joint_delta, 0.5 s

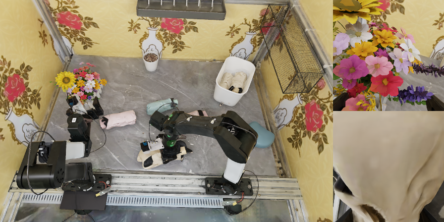R joints 57 102 62 -49 -19 -47, 123 -16 35, -26 21 -94, 94 26 -20, 72. L joints 3 72 5 61 -7 -12, 322 341 144, 98 17 -11, 19 -96 20, 91. Camera -191 -14 927, 52 -1 -85, 2 -100 3

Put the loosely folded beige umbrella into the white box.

R503438557375514590459
